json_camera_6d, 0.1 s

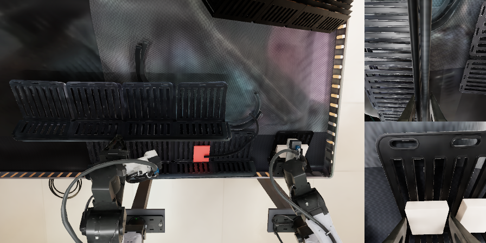R 362 116 1133, 0 -55 83, 100 0 1, 56. L -168 53 843, -1 -70 71, -2 71 70, 17. Camera 1126, 1 18 -98
{"right": {"position": [0.362, 0.116, 1.133], "rotation": [0.007, -0.835, -0.551, 1.000, 0.003, 0.007], "gripper": 0.056}, "left": {"position": [-0.168, 0.053, 0.843], "rotation": [1.000, 0.003, 0.023, -0.018, 0.710, 0.704], "gripper": 0.017}}

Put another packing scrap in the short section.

{"right": {"position": [0.358, 0.121, 1.100], "rotation": [0.008, -0.835, -0.551, 1.000, 0.003, 0.009], "gripper": 0.056}, "left": {"position": [-0.168, 0.053, 0.843], "rotation": [1.000, 0.004, 0.022, -0.018, 0.710, 0.704], "gripper": 0.000}}
